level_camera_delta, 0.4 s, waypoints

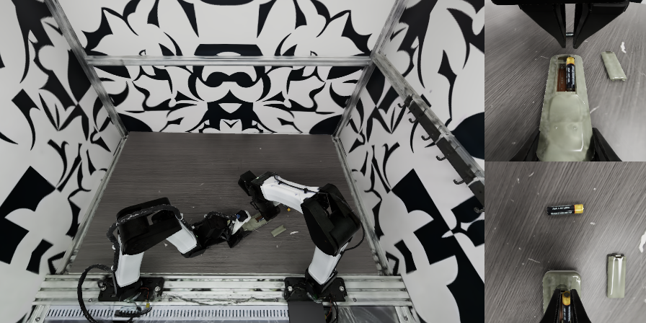R 121 819 401, 28 95 16, 49 0 -87, 9. L 25 859 352, 77 48 43, 49 0 -87, 50. Camera 871, 1 78 62, 100 -1 0

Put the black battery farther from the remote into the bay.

R501510499499500499499 L500500500500500500489
